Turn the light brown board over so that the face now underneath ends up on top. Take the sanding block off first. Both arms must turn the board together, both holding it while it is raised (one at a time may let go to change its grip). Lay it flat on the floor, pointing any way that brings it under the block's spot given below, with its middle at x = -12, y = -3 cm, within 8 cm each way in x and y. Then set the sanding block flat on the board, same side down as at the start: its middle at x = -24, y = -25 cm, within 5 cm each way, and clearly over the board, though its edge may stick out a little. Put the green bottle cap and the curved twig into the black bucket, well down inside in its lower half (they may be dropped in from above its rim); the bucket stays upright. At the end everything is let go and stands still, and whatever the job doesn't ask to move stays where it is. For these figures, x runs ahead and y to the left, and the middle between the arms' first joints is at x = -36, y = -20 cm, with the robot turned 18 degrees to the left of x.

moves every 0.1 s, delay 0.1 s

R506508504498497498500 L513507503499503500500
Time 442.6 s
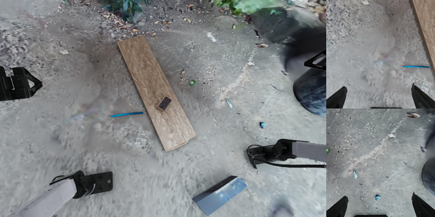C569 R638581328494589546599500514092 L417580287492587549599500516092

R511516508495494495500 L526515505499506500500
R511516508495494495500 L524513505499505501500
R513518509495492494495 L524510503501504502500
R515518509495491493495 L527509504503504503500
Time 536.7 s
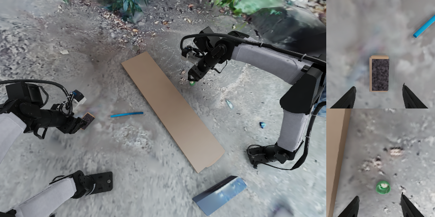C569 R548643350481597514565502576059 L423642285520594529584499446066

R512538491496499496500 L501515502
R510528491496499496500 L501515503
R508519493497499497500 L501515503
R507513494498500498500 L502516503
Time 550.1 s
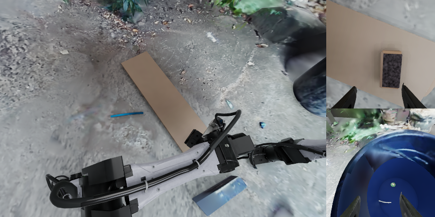C569 R707557330513551585598506482055 L545634264513595529583506444064

R479499498 L490458492499500494500
R479499499 L488459492499500494500
R481498499 L490459492499500493500
R483499499 L491461493500500493500
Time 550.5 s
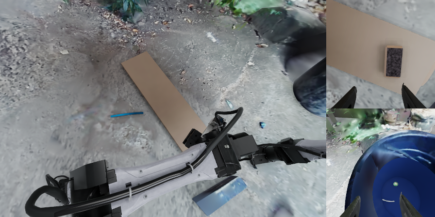C569 R702556329513551585598506481055 L543629263513595529583506444064

R485501499 L491465492499500494500
R486502499 L492468492499500494500
R486501500 L492469492499501494500
R486501499 L492468492499501494500
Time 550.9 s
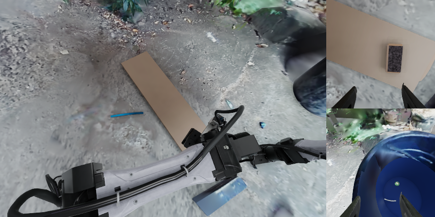C569 R700555329513551585598506481055 L541626263513595530583506444064

R487501499 L491469492499501494500
R490502499 L492472492499501495500
R491503500 L493475492499501495500
R493504500 L494477493499501495500
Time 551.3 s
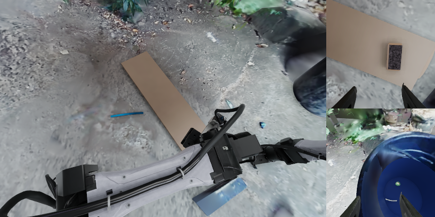C569 R698554329513551585598506481055 L540624262514594530583505444064

R493504500 L495478493499501495500
R493503499 L495478493499501495500
R493504500 L495478493499501495500
R495502499 L496480493499501495500
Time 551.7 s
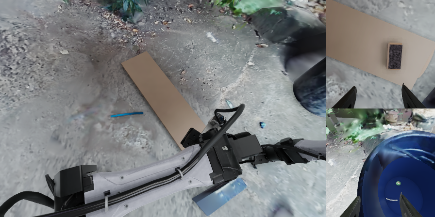C569 R697555329513552584598506481055 L540622262515594530583505444064

R497501500 L498487494499501497500
L499496495
L500502496
L501503498
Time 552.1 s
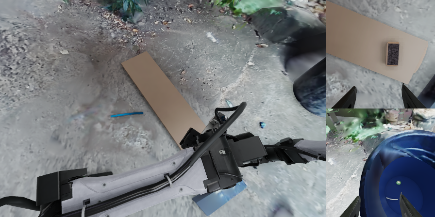C569 R696555329513552584598505481055 L539617261518594530583502444064

L501503499
L501502499
L500502500
L500502500
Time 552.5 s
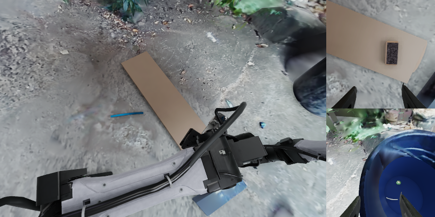C569 R696556329514552584598505481055 L539618261518594529583501444064

L500502500
L500502500
L500502500
L500502501
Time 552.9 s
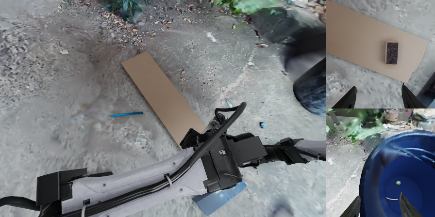C569 R696556329514552584598505481055 L539618261518594529583501444064

L500502501
hold
hold
hold
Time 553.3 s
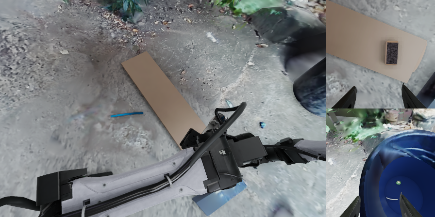C569 R696556329514552584598505481055 L539618261518594529583501444064

hold
hold
hold
hold
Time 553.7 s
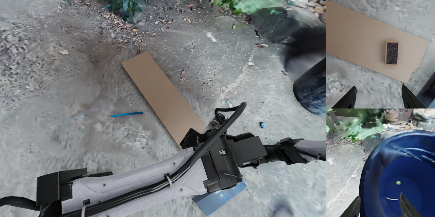C569 R696556329514552584598505481055 L539618261518594529583501444064

done
